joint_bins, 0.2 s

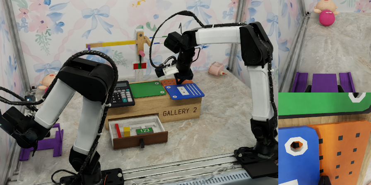R joints 32 107 92 -58 10 -59, 371 -109 143, 33 0 -94, 94 0 33, 0. L joints 66 74 21 9 60 41, 238 479 106, 94 -3 -34, -3 -100 1, 26. Camera -658 297 701, 85 -19 -49, -21 -98 0

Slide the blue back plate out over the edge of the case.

126 132 138 120 128 126 0 128 128 128 128 128 128 0
